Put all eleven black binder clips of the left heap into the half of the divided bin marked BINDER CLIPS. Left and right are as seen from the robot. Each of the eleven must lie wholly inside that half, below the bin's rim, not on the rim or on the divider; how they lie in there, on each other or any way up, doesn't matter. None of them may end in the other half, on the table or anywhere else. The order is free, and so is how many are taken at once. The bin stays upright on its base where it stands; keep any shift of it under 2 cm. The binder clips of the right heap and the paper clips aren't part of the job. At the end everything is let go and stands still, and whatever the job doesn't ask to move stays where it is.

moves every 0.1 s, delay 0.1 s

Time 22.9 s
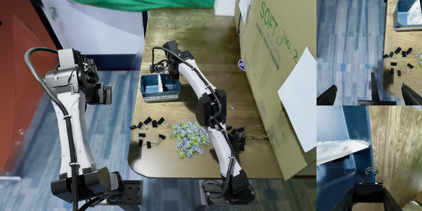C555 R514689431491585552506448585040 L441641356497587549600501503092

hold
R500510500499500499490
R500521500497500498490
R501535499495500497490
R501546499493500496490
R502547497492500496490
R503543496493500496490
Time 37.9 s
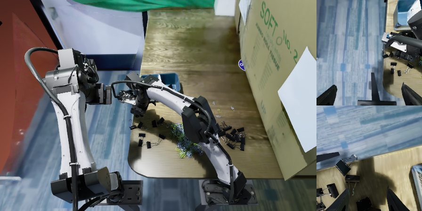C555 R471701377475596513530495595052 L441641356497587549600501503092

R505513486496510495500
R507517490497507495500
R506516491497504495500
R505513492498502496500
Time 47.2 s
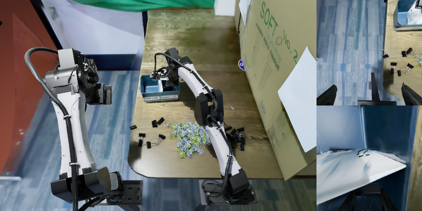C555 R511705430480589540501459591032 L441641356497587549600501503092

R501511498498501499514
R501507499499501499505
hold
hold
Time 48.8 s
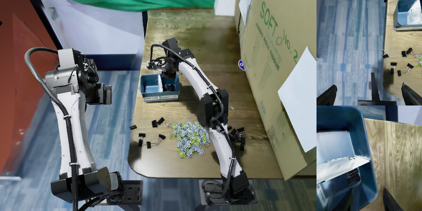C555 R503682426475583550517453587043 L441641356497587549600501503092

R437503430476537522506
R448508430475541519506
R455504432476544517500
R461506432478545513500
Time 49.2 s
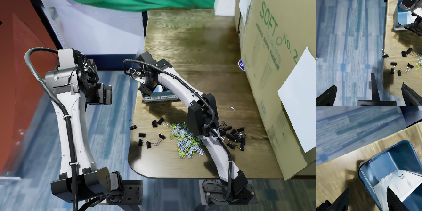C555 R480690402475590535550482584052 L441641356497587549600501503092

R464510432480546510500
R470518433482545506500
R476524435483544503500
R487522453487535500500
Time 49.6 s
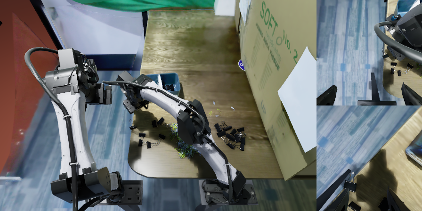C555 R466699379481595523581502559053 L441641356497587549600501503092

R494520470491527499500
R500520486495518497500
R505524494496511495500
R506520497497506495500
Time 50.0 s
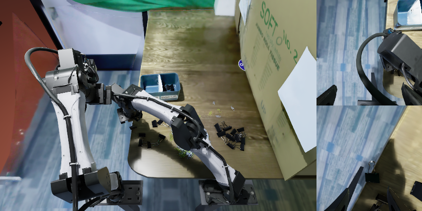C555 R462703369485597518593507537053 L441641356497587549600501503092

R506513498498503496500
R505507499499501497500
R504505499
R504505499
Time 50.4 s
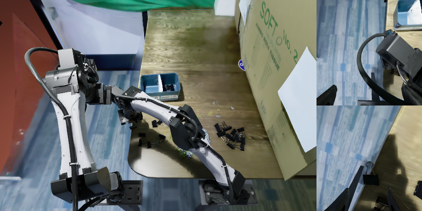C555 R462706368487598517594506533053 L441641356497587549600501503092

R504505499
R503505500
R502504500
R501502500
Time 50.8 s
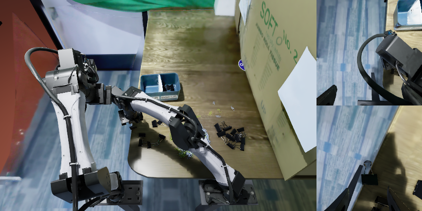C555 R463707368489598517594505533053 L441641356497587549600501503092

hold
hold
hold
hold
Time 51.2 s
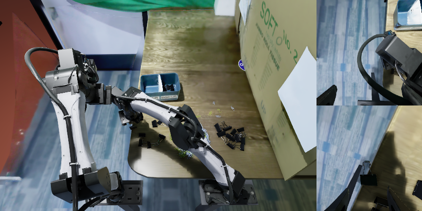C555 R463707368490598517594504533053 L441641356497587549600501503092

hold
R500508498500499499506
R500516495499497497506
R501522494498497496500
R499524495498497496500
R499522495498497497500
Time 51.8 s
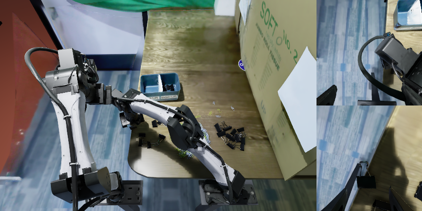C555 R465712367493599514594502533059 L441641356497587549600501503092

R499520496498498497500
R498511497
R496505498
R495500499
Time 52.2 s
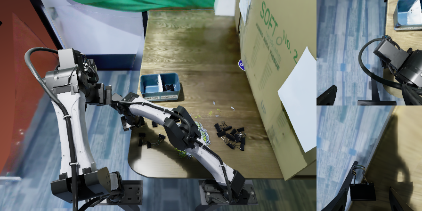C555 R466718366497599512594499533059 L441641356497587549600501503092

R495500499
R495499499
R495500499
R495500499
R496499499
R496499499
R496499499
R496499499
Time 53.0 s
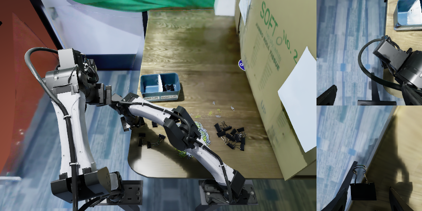C555 R465718366498599512594498534059 L441641356497587549600501503092

R497499500
hold
hold
hold
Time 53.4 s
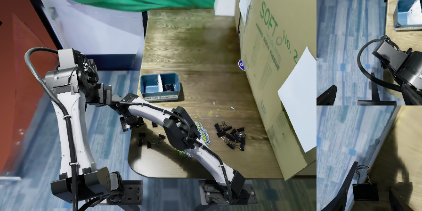C555 R465718366497599512594498535059 L441641356497587549600501503092

hold
R500500500500500501460
R500500500500500501460
R502500499499500500479
R504500499499500499485
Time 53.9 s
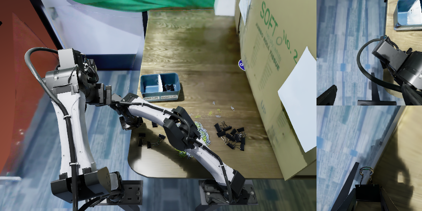C555 R464718366495599513594500535033 L441641356497587549600501503092

R504500499500500499485
R504500499500500499485
R505490504501501501490
R506479509502502503490
R512461513504504505490
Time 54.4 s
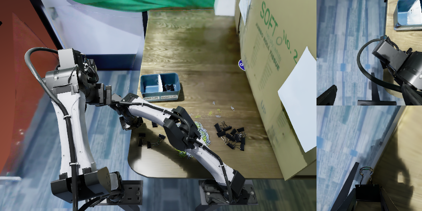C555 R464718366495599513594500535033 L441641356497587549600501503092

R519442517505505507490
R525421530509507511490
R529408540512507515490
R531412551513506515490
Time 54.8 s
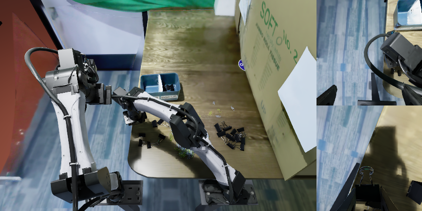C555 R469707370491598515595504531033 L441641356497587549600501503092

R530423558514504514490
R531438565514502512490
R533443567514501511490
R538446570515500511490
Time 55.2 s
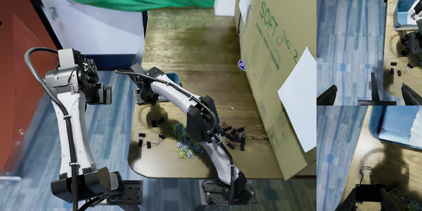C555 R481690388482595527596511525033 L441641356497587549600501503092

R542455569515500508490
R547472566513499505490
R548483565512499503490
R542507553506499500490
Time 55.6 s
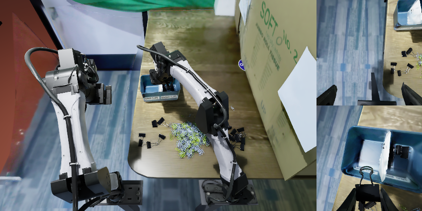C555 R497678410476588540596515524033 L441641356497587549600501503092

R534523543502499498490
R517530526499498498490
R506530515498497498490
R500513509
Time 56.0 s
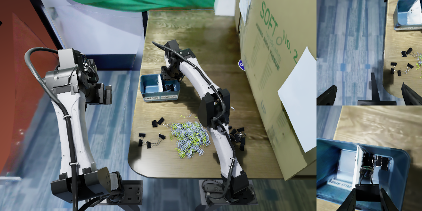C555 R509688421479590538596512523032 L441641356497587549600501503092

R499499508
R500491508504500502490
R500489509504501502490
R501490507503501501490
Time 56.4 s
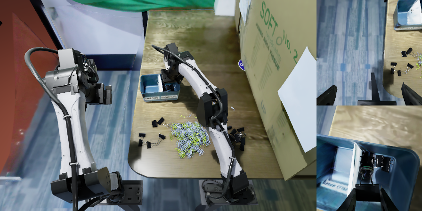C555 R509692421479591537596512525032 L441641356497587549600501503092

R501491506503501501490
R502494505
R503497503
R503497503
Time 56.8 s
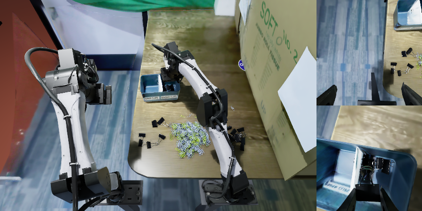C555 R508690422478590538596512525032 L441641356497587549600501503092

R502498503
R501498502
R500498501
hold
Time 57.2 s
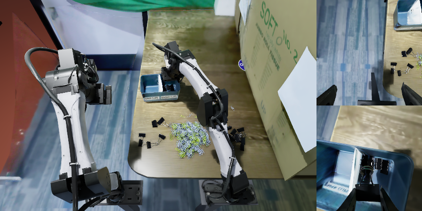C555 R509690423478590539596512525032 L441641356497587549600501503092

hold
R500508501499500500490
R500517502497500499490
R500528500495500498490
R501537499493500497490
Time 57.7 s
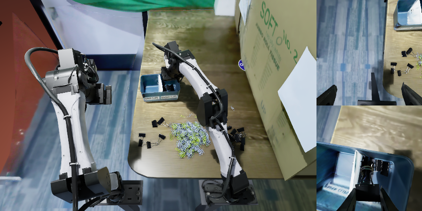C555 R509691424478589539596512525032 L441641356497587549600501503092

R503538496492500497505
R503534496493500497500
R503528496494500498507
R502526496494500498500
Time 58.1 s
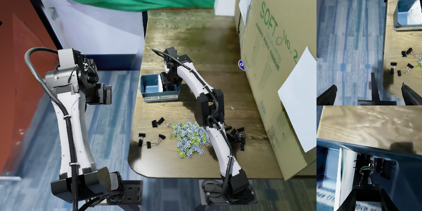C555 R509701424481592534596511524033 L441641356497587549600501503092

R501520496495500498500
R501514496496500499500
R501507496
R501502497
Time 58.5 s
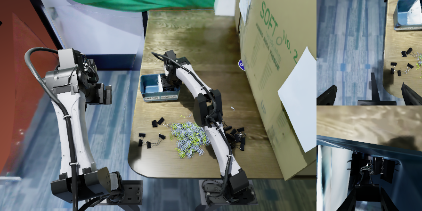C555 R509707423482594530597511524033 L441641356497587549600501503092

R501503497
R501502497
R501502497
R500502497
R500502498499500500514
R500502498499500500506
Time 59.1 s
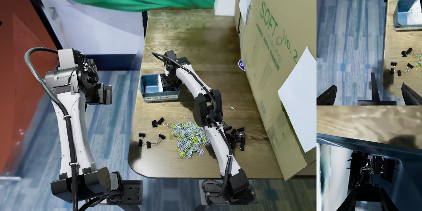C555 R509707423482594530597511523035 L441641356497587549600501503092

R500502499
R500502499
hold
hold
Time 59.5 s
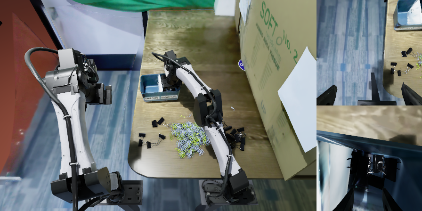C555 R509707422482594529597511523039 L441641356497587549600501503092

hold
R499487502503500501500
R499473503506500502500
R498449504510500504500
R498425504514500506500
R489404493516501508500
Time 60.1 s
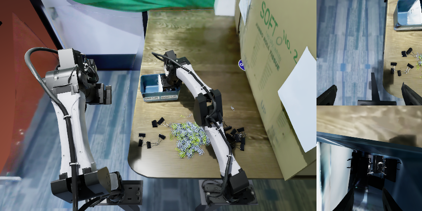C555 R509705423481593530596511524039 L441641356497587549600501503092

R479395481516502510500
R462423459508505509506
R445456440500506508506
R439490426493508505508
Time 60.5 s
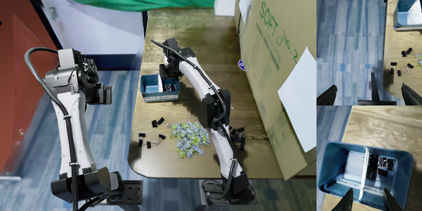C555 R503681417475588541596517524043 L441641356497587549600501503092

R445506424491510503505
R459510425491513501505
R468508427493515500500
R475510428494515499500
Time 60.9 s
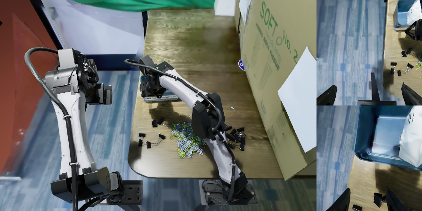C555 R483689392477593528597519518050 L441641356497587549600501503092

R479515428494515497500
R488522433495514495500
R494525438496514494500
R500517458499512495500
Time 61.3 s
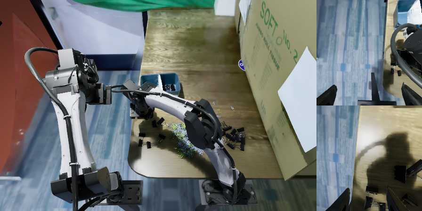C555 R475701367486597518599513507051 L441641356497587548600501503092

R502507475502510497500
R502501490504507499500
R505502496503505498500
R503498498503503499500
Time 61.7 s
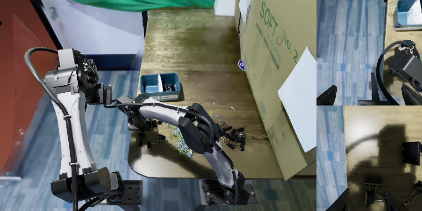C555 R474708358492599515600508499051 L441641356497587548600501503092

R502497498503502499500
R502497497503502499500
R502497498503501499500
R502497498503501499500
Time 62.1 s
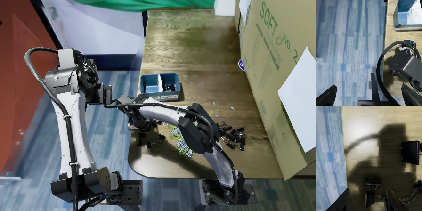C555 R474708358493599515600508498051 L441641356497587548600501503092

R502497497503501499500
R502497497503500499500
R500495498
R499493501
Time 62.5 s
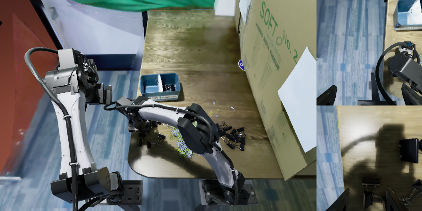C555 R475709357495599516600505498051 L441641356497587548600501503092

R499492502
R499492501
R499493501
R500496500
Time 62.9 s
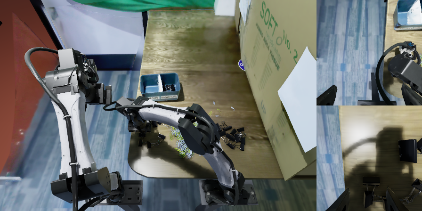C555 R475708358495598518600506498051 L441641356497587548600501503092

R500500500
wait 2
R500510499498500498500
R500518498497500496500
R501524497496500495500
R502531497496500494500
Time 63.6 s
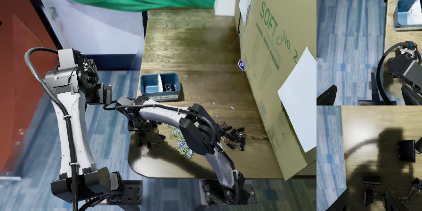C555 R475707358494598519600507498051 L441641356497587548600501503092

R503535496495500493500
R504536496495500492500
R502530496496500494500
R501523497497500495500
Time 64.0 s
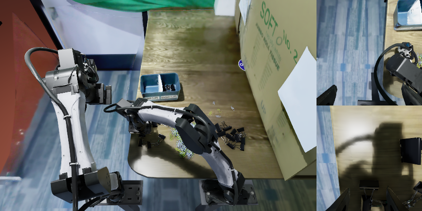C555 R476713357498599516600502498051 L441641356497587548600501503092

R500517498497500496500
R500516498498500497500
R500516499498500497500
R500516498498500497500
R500514499498500497500
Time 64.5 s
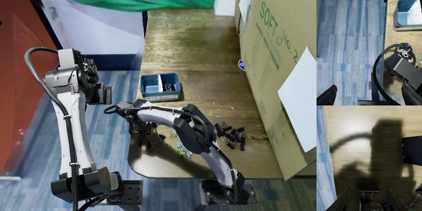C555 R476715357500599515600501498051 L441641356497587548600501503092

R499507500
R498501501
hold
hold
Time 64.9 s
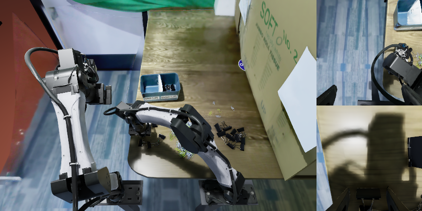C555 R476718357501599514600499498051 L441641356497587548600501503092

hold
R500500500500500500465
R500500500500500500465
R501500499500500500484
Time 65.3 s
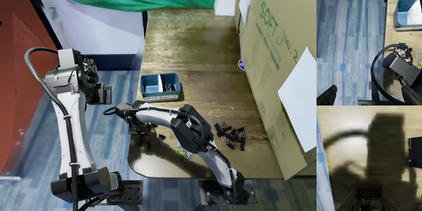C555 R475718357501599514600499498032 L441641356497587548600501503092

R501501499500500500485
R501501499500500500485
R502501499499500499485
R499487500501500502490
R495473503503500506490
R493449508507500511490
R490424514511500516490
R495408535515500518490
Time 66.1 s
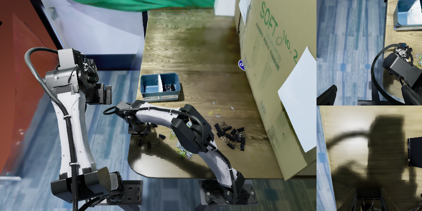C555 R475715357499599515600502498032 L441641356497587548600501503092

R502406554518499517490
R515420573519499511490
R528434582519499505490
R537445583519499500490
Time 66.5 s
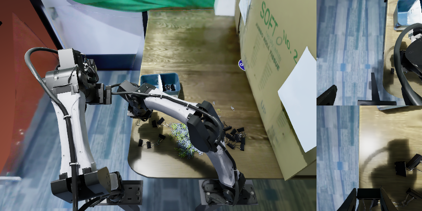C555 R475692373485594530599517497032 L441641356497587548600501503092

R541455582518498497490
R549471579515498492490
R555484577513498489490
R561492574511498486490
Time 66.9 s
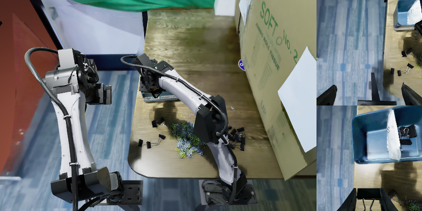C555 R488678399486587547599517498032 L441641356497587548600501503092

R565494571510498485490
R559506560507498485490
R553518549503498486490
R534530530498497488490
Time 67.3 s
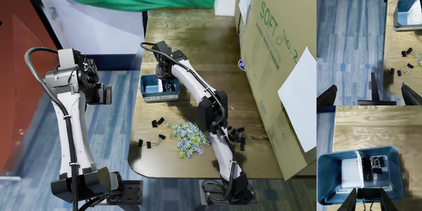C555 R508680420498585553600504496032 L441641356497587548600501503092

R519536516496497490490
R509521508497497494490
R506505505500498497490
R504494505
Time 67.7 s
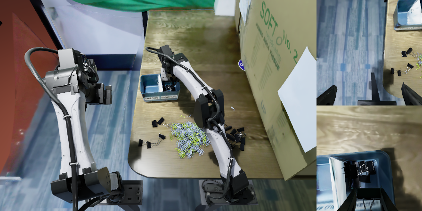C555 R514692424505588548600495498032 L441641356497587548600501503092

R504490505503499499490
R504490505
R504490505
R503490505
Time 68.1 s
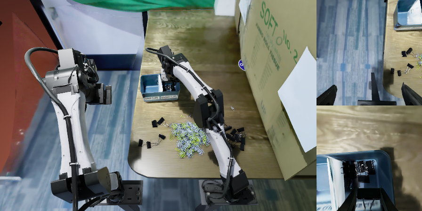C555 R514692424506588548600494498032 L441641356497587548600501503092

R503491504
R503492504
R503494502
R503495501
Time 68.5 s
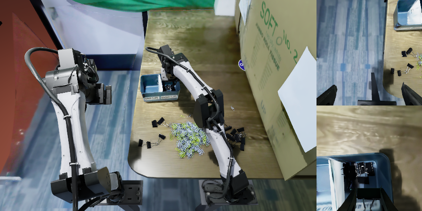C555 R515691425506587549600493499032 L441641356497587548600501503092

R501495501
R500495500
R500495500
R500495500
R500495500
R500495500
R500495500
R500496500
R500496500
R500496500
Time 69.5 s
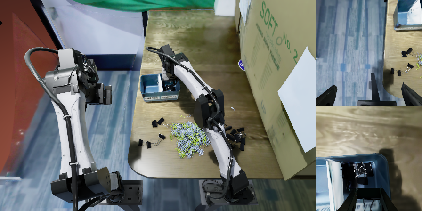C555 R515691425506587549600493499032 L441641356497587548600501503092

R500497500
hold
hold
hold
